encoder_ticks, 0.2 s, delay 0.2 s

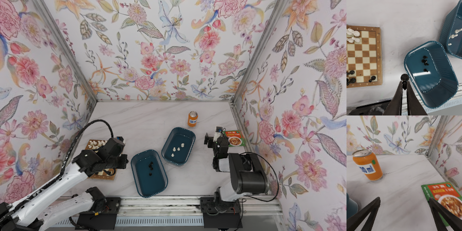R joints -2 89 16 53 4 0, 369 -328 89, 94 -10 -34, -9 -99 3, 95. L joints -38 53 47 -59 -6 -34, 179 186 146, 39 -17 -90, -9 -99 14, 9. Camera -120 -60 882, 63 -1 -77, 0 -100 1
2025,3055,2226,2647,2092,2042,95,1612,2655,2579,1379,1975,1666,9

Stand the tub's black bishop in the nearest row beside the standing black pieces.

2025,3055,2226,2647,2092,2042,95,1747,2561,2509,1362,1956,1563,6
